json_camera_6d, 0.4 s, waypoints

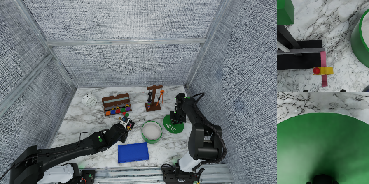R 255 217 799, -6 66 75, 98 20 -9, 24. L -84 249 742, 37 -2 93, 86 38 -33, 35. Camera 846, -1 -66 -76
{"right": {"position": [0.255, 0.217, 0.799], "rotation": [0.207, -0.724, 0.658, 0.976, 0.196, -0.091], "gripper": 0.024}, "left": {"position": [-0.084, 0.249, 0.742], "rotation": [0.351, -0.924, -0.154, 0.862, 0.383, -0.333], "gripper": 0.035}}

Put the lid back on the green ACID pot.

{"right": {"position": [0.142, 0.216, 0.755], "rotation": [-0.304, -0.716, 0.628, 0.952, -0.206, 0.226], "gripper": 0.000}, "left": {"position": [-0.081, 0.240, 0.735], "rotation": [0.400, -0.914, 0.065, 0.876, 0.360, -0.319], "gripper": 0.035}}
